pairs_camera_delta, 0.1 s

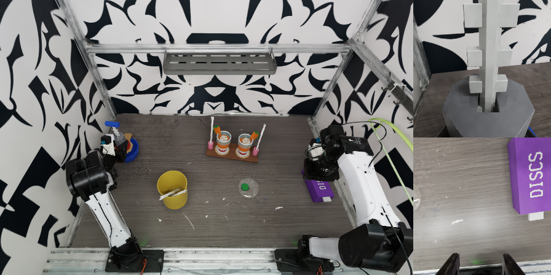R 380 144 779, 1 49 87, 99 9 -6, 40. L -400 23 1001, 20 -71 67, 98 17 -11, 48. Camera 883, 1 -64 -77

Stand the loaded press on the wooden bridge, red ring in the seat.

R: position x=+0 y=+0 z=+0 | L: position x=+0 y=+4 z=+7 rotation rx=-1.8 ry=+0.7 rz=-0.4 grip=-43
